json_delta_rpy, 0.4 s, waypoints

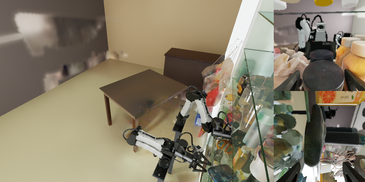R 253 -235 294, 99 -5 -9, 9 0 100, 72. L 443 17 378, 99 0 15, 0 -100 -1, 79. Camera 129 -884 1160, -39 74 -54, 89 46 0

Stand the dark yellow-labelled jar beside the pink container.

{"right": {"position": {"x": 0.0, "y": -0.7, "z": 0.0}, "rotation": {"roll": -0.1, "pitch": 0.0, "yaw": -0.3}, "grip": 0.77}, "left": {"position": {"x": 5.3, "y": -0.7, "z": -8.0}, "rotation": {"roll": -0.2, "pitch": 1.2, "yaw": 0.0}, "grip": 0.64}}
